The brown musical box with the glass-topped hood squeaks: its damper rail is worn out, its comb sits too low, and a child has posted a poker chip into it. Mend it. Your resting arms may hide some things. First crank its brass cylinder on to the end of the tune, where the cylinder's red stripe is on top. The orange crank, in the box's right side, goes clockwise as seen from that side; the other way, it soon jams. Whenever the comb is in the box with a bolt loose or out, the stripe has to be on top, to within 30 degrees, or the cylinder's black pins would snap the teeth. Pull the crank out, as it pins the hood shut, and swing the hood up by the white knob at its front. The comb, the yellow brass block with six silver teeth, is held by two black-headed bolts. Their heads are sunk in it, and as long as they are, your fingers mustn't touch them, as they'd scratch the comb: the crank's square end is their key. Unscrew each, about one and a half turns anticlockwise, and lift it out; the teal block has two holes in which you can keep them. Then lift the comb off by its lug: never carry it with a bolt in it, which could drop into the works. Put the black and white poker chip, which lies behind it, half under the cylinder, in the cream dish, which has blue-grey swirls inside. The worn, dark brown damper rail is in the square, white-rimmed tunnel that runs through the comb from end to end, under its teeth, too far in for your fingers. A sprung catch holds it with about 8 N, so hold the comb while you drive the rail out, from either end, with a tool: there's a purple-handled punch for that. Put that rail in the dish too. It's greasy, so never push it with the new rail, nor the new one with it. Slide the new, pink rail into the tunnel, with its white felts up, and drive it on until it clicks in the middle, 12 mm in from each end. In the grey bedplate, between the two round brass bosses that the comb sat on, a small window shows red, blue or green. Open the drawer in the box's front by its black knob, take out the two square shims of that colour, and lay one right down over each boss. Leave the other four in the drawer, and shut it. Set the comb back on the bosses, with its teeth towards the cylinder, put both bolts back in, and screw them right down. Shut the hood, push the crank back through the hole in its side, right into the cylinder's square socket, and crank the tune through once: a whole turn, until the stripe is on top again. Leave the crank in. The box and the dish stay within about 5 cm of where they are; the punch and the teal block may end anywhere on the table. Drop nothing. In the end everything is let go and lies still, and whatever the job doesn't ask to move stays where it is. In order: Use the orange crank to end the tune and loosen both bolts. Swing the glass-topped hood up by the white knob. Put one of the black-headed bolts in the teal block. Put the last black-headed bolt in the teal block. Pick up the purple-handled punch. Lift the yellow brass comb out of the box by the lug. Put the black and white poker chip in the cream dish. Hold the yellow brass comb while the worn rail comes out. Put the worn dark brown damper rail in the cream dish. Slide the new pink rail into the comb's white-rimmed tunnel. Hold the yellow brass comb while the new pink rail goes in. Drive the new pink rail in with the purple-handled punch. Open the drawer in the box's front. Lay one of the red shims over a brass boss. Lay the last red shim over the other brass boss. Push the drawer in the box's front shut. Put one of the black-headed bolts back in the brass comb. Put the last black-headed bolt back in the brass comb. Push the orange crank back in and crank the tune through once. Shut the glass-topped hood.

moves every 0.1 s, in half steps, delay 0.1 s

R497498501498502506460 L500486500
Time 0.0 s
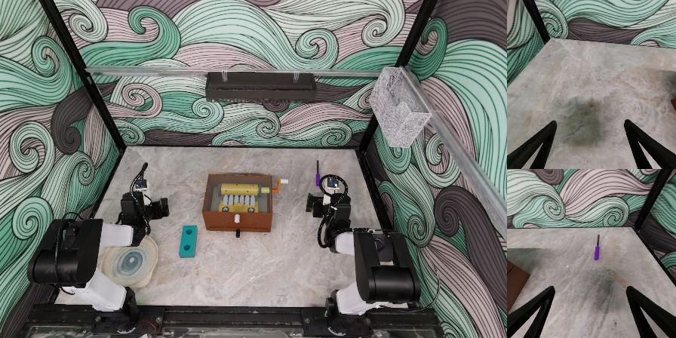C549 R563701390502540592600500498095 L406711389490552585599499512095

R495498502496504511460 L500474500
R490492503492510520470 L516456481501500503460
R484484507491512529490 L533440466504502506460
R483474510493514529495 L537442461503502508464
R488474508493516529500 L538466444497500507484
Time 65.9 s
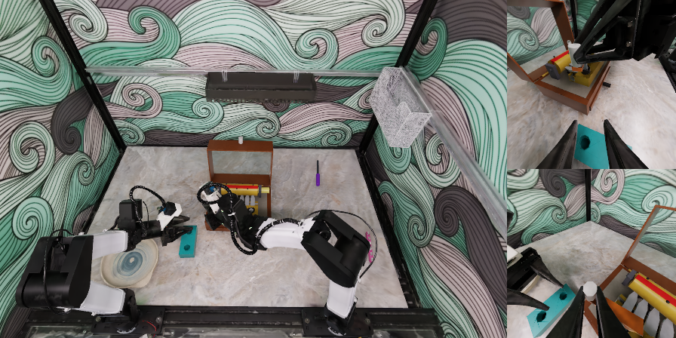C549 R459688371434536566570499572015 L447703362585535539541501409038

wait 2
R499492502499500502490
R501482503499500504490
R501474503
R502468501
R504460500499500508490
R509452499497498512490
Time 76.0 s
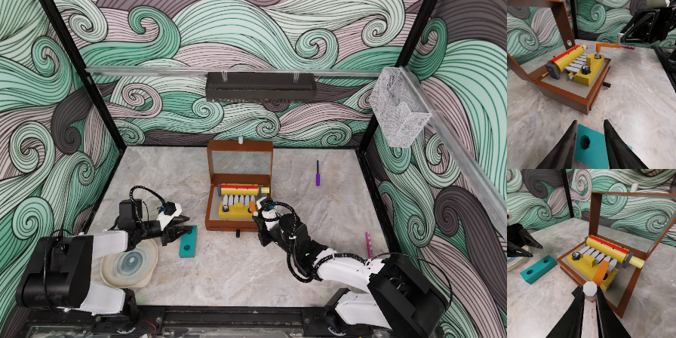C549 R502691361439532572577504564015 L447703362585535539541501409038

R568500568500508489490
R553502582500510489490
R549500599501516487490
R525494600502514490490
R496500580499504493490
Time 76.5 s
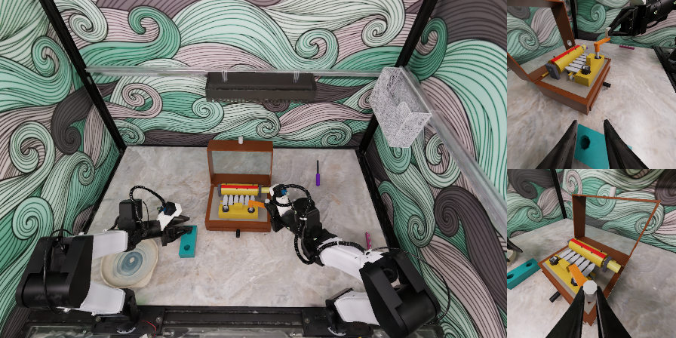C549 R511690377444533576581501559015 L447703362585535539541501409038

R476504559
R465502555
R454502546
R446500539
R436498526497498501490
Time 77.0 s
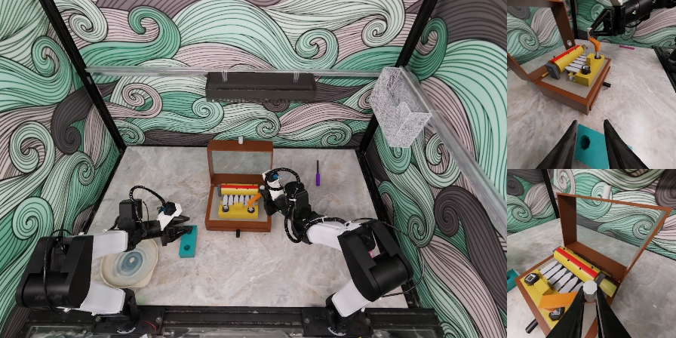C549 R503691389445535576581498559015 L447703362585535539541501409038

R429496517
R427496499
R425494487496498505490
R431498474493498508490
R434502465492496510490
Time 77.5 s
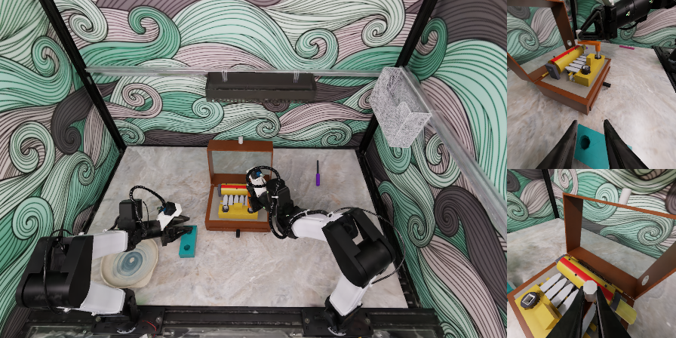C549 R493691390448534578582493557015 L447703362585535539541501409038

R440506457489494511490
R449512454488496508490
R468514455490500504490
R484514459490504503490
R493510454493506501490
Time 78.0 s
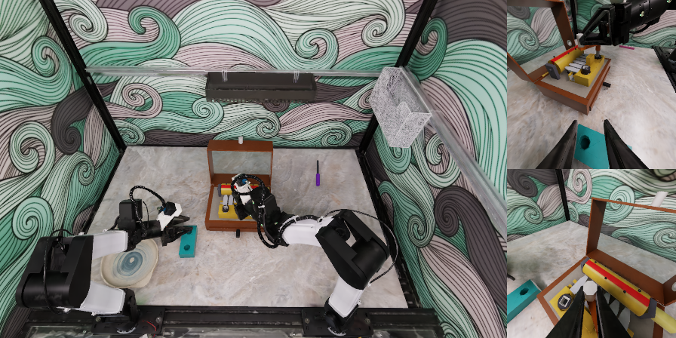C549 R482690382443533576579497561015 L447703362585535539541501409038

R497510447490504503490
R505510444490502503490
R511510446490504503490
R519510447490504503490
R525510449491504501490
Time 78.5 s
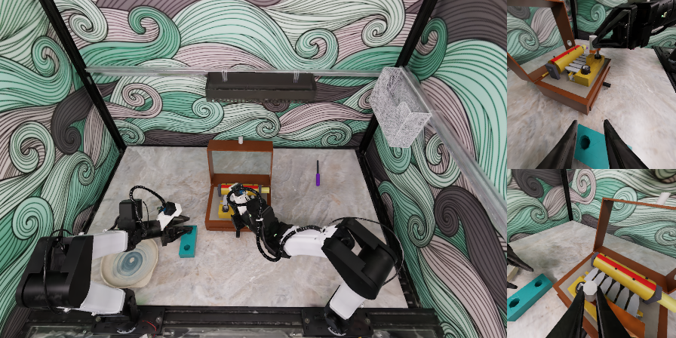C549 R481690371443532576579497561015 L447703362585535539541501409038

R532510452489504500490
R537510457489504500490
R542512461489502500490
R546512465492502499490
R551512471492502499490
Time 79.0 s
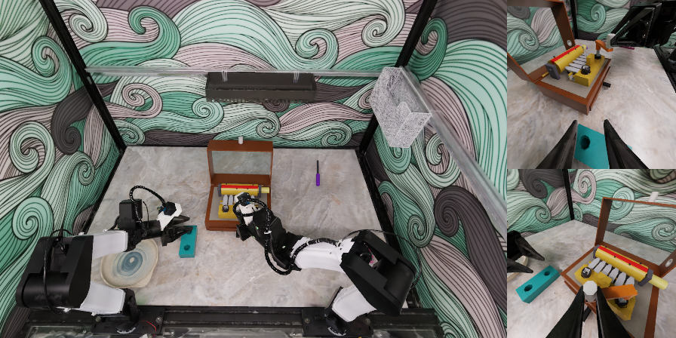C549 R487689363443532576579498561015 L447703362585535539541501409038

R553514476491502496490
R554514483491502496490
R556514488491500496490
R558514495491500496490
R556514501491498496490
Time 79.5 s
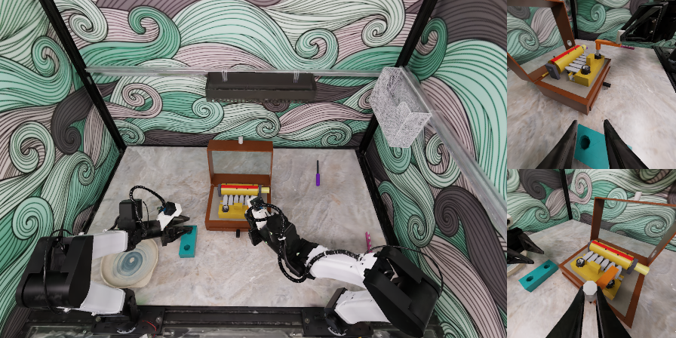C549 R496688360443531576580500560015 L447703362585535539541501409038

R559514513493498495490
R564512523494498493490
R562510538495498491490
R562508551495500491490
R542506556497500492490
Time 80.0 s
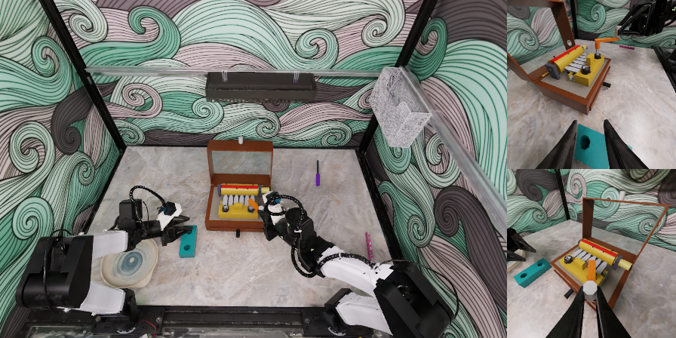C549 R509688367445532577582501558015 L447703362585535539541501409038

R517504548494494493490
R507504537495492496490
R503504531495492496490
R499504525495494496490
R497504523495496496490
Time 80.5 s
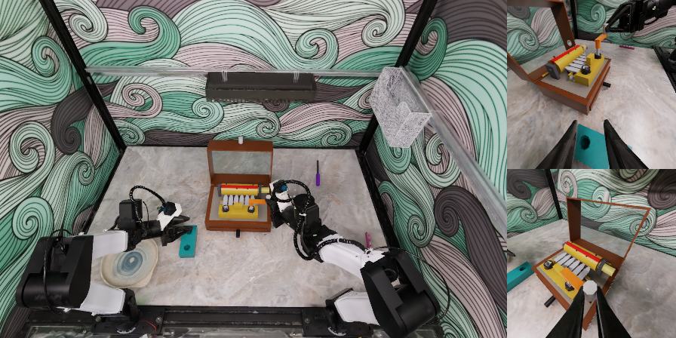C549 R511688376445533576581500559015 L447703362585535539541501409038

R498504521496496499490
R501504507
R502504494
R503502486
R503504482
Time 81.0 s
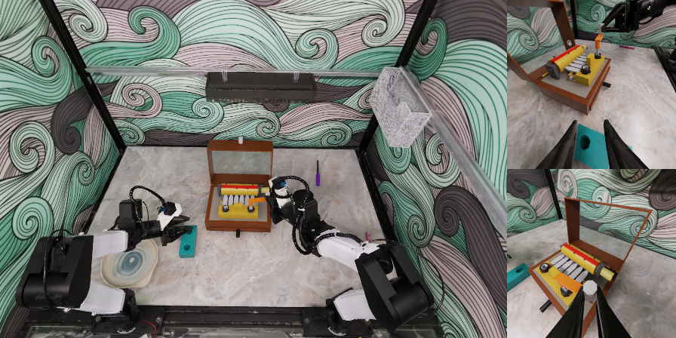C549 R511688378444533576581499559015 L447703362585535539541501409038

R503504482
R503504486
R504504491
R506504491
R504502491
R504504491
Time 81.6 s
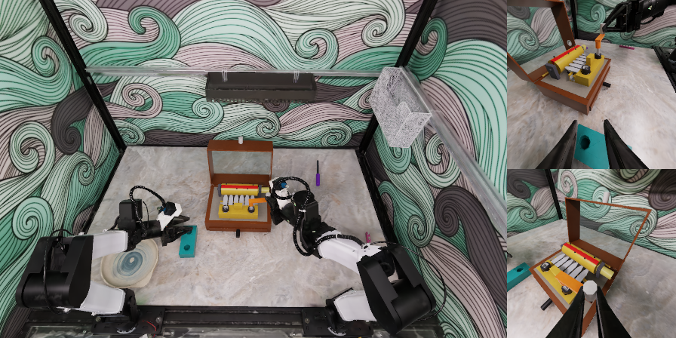C549 R511688377444533576581499559015 L447703362585535539541501409038

R501504492
R500504496
R499504497
hold
hold
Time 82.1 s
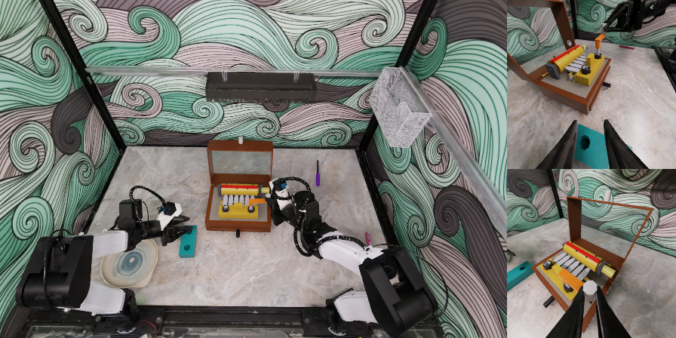C549 R511688376444534575580500560015 L447703362585535539541501409038

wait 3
R503496497505500504490
R502488494510500508490
R501480496510502508490
R502472501508502507490
R499462504506502502490
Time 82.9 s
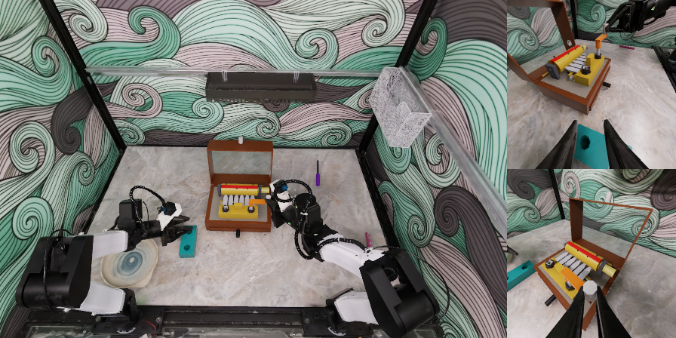C549 R511688374443532575580500561015 L447703362585535539541501409038

R496454505507502499490
R494454509507502499490
R497456514509504499490
R499464513510504502490
R497470512510502502490
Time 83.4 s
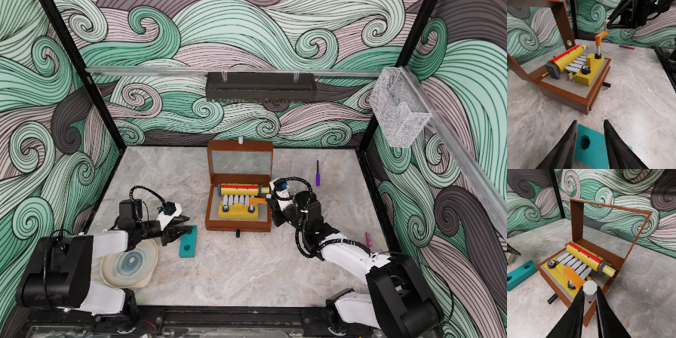C549 R511686374443535575579500561015 L447703362585535539541501409038

R497470512510502502490
R497470512510502502490
R497470512509504504490
R498476510507502503490
R498482506506502502490
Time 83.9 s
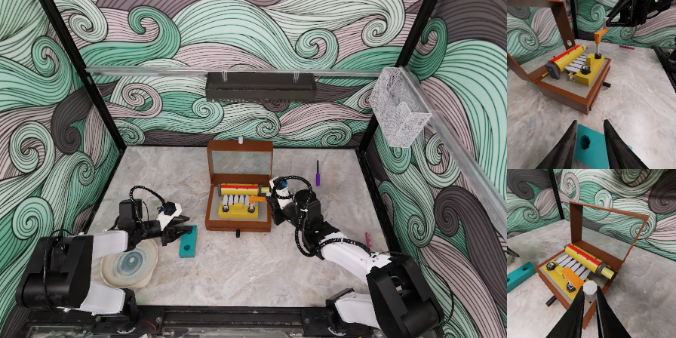C549 R511684375444533576580498560015 L447703362585535539541501409038

R499486504
R499488502
R497492501
R497494501
hold
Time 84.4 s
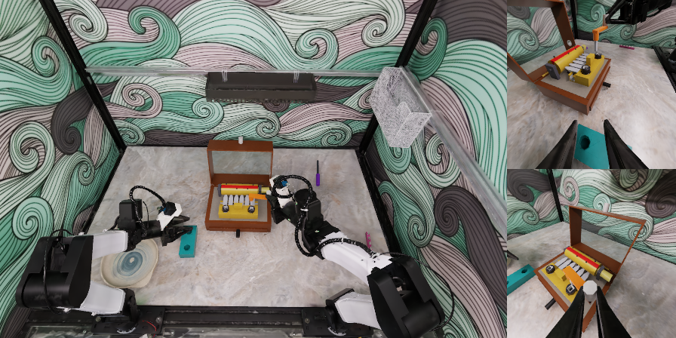C549 R511682375444532577580497559015 L447703362585535539541501409038

hold
hold
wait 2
R500490500500502496490
R500480500497506490490
R504462501494514476490
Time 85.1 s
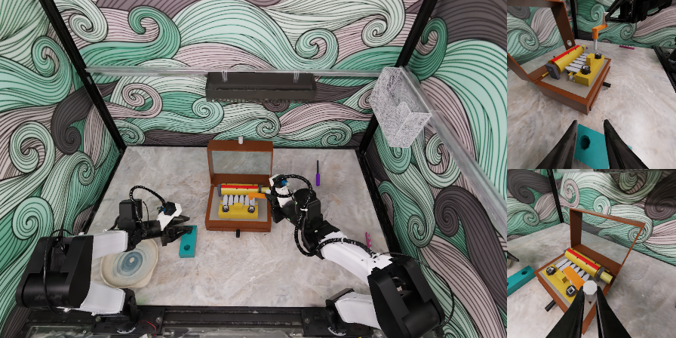C549 R510679376445530578581496559015 L447703362585535539541501409038

R510456502491520464490
R526478510480524453490
R545510516468526446490
R560546522452526447490
R562572523441524448490
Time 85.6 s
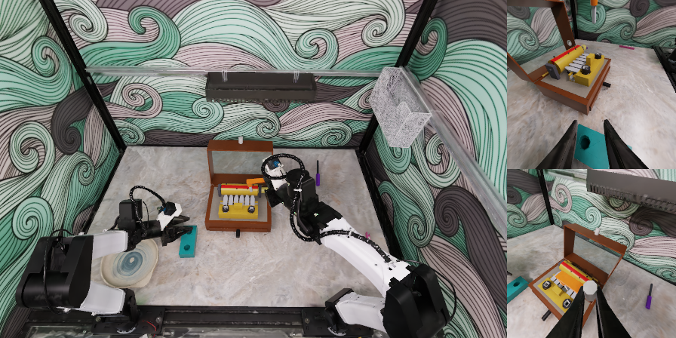C549 R510662381459539583585483550015 L447703362585535539541501409038

R565584520433520458490
R571582516430520465490
R569576510429518478490
R562572506427516488490
R556572499428516501490
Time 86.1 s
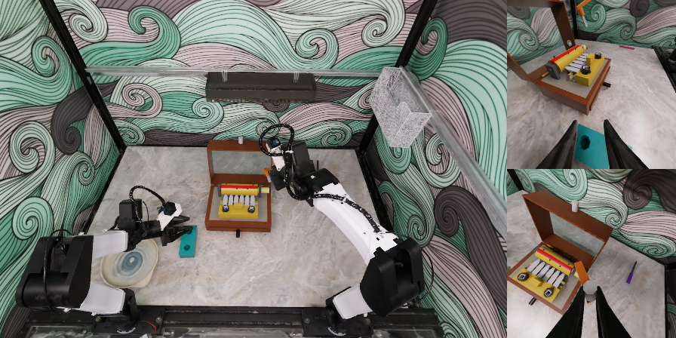C549 R521666391479569569589485543015 L447703362585535539541501409038

R551572492427516510490
R546572488431518517490
R540566486433518523490
R536564484437520529490
R534560486441522535490
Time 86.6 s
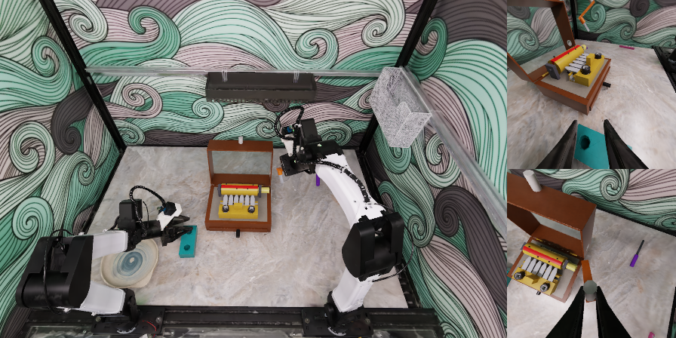C549 R529670397478583551594504534015 L447703362585535539541501409038

R532558485446526539490
R529556486449528540490
R526554489453532542490
R523550492457534543490
R523550492461536543490
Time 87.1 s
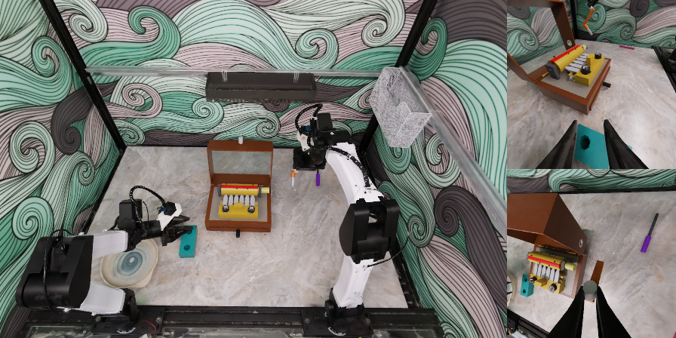C549 R537675400467586540595530513015 L447703362585535539541501409038

R522548494464538542490
R521550496469542539490
R522556500469544539490
R522562500470546538490
R524554505475548535490
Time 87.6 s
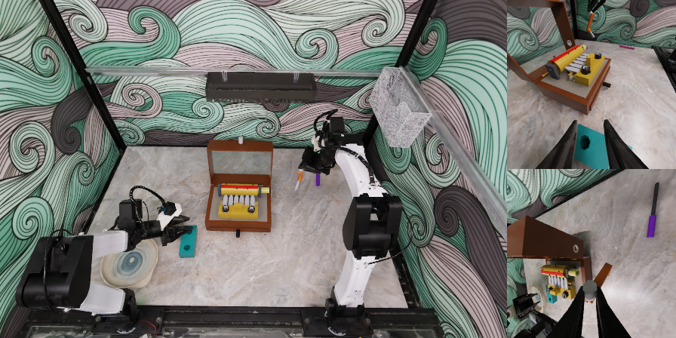C549 R542679403460582540586549484015 L447703362585535539541501409038

R524554505477550532490
R524550505479552530490
R524544505480552529490
R526538504483554527490
R529534503483556526490
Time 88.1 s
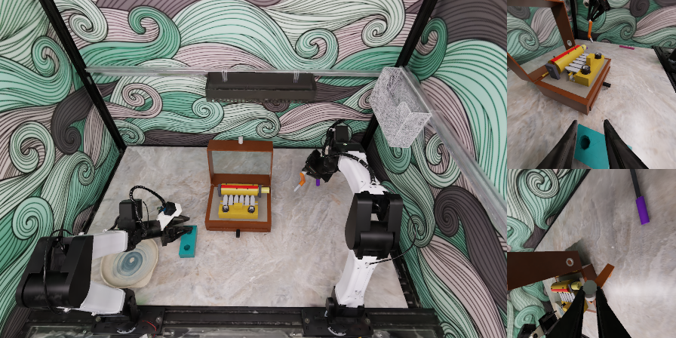C549 R547686407461580545568558456015 L447703362585535539541501409038

R532534502482556523490
R532530502481558520490
R533530503482558519490
R534536501480558518490
R536542497477558519490
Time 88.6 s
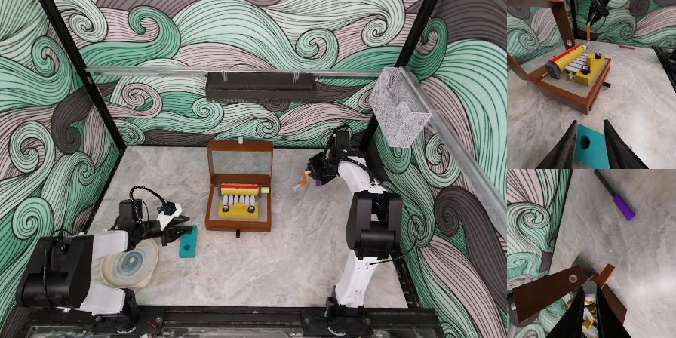C549 R551691410467579551543561433015 L447703362585535539541501409038

R536548495475558518490
R536556495473556519490
R535574493468556520490
R534592490465554523490
R525614469457540517490
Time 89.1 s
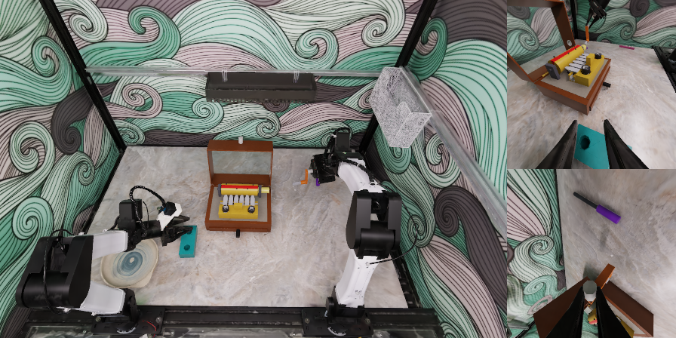C549 R556694413475580554513558420015 L447703362585535539541501409038

R520624445452528513490
R515606441458516509490
R511592418457510506490
R509580398453508505490
R506568403457506504490
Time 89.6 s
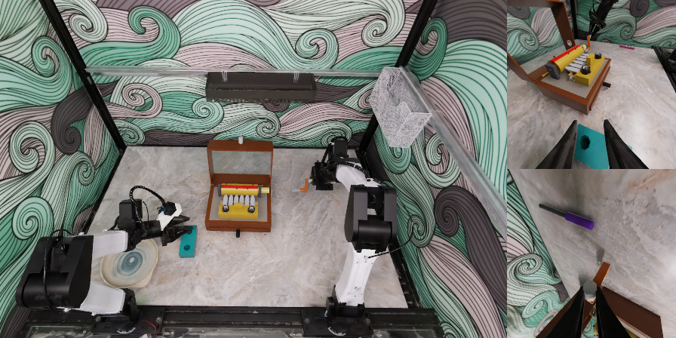C549 R558706408475587544501545411015 L447703362585535539541501409038

R506560395458506503490
R506548388460504503490
R507550380456504502490
R507556376452504500490
R506558393454504501490
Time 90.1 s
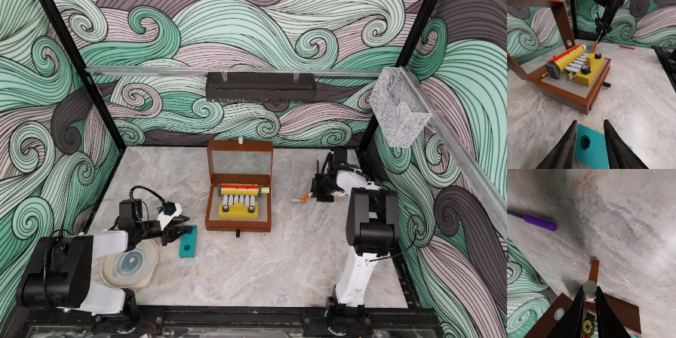C549 R557712396475591532500533405015 L447703362585535539541501409038

R506568399452504500490
R507572408451504498490
R506570416453504499490
R505566422457504500490
R504560426459504501490
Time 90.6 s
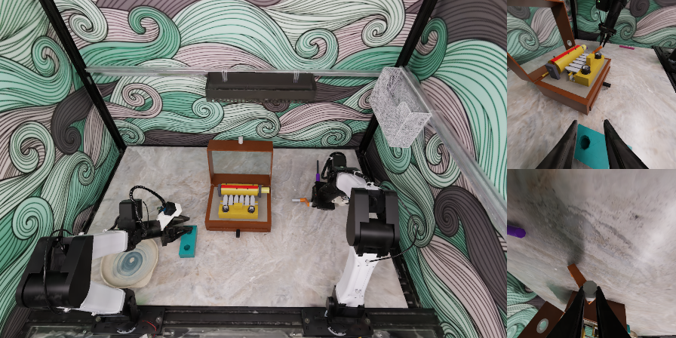C549 R558717389476595520499521402015 L447703362585535539541501409038

R503554432461502500490
R503554432461504500490
R503552434461502500490
R504548437463504500490
R502544441466504499490
